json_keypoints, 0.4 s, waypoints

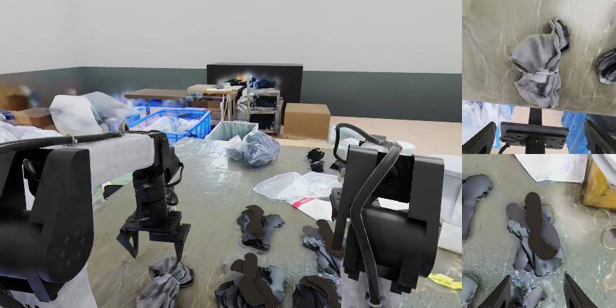R 468 -232 152, 49 8 -87, 17 -99 0, 51. L 243 179 145, 0 0 -100, 14 -99 0, 92. Camera -170 -83 560, 90 22 -37, 23 -97 0
{"right": {"points": [409.7, -241.4, 256.1, 462.0, -196.6, 151.6, 474.2, -266.8, 151.8]}, "left": {"points": [243.3, 178.1, 265.4, 250.9, 123.4, 145.2, 235.4, 233.9, 145.7]}}

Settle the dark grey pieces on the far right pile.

{"right": {"points": [411.2, -241.6, 255.8, 462.5, -196.1, 150.9, 475.1, -267.3, 151.1]}, "left": {"points": [244.1, 178.4, 264.9, 250.7, 123.4, 144.7, 235.4, 234.1, 145.1]}}
